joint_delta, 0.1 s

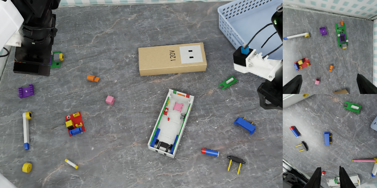R joints 16 91 78 -73 -4 -37, 283 -215 159, 5 9 -99, 79 -62 -1, 31. L joints -13 101 103 -83 -28 -103, 355 309 241, 23 43 -87, 97 1 26, 92. Camera -1 5 713, 47 11 -88, 6 -99 -9

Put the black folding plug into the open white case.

R562470426547528522499
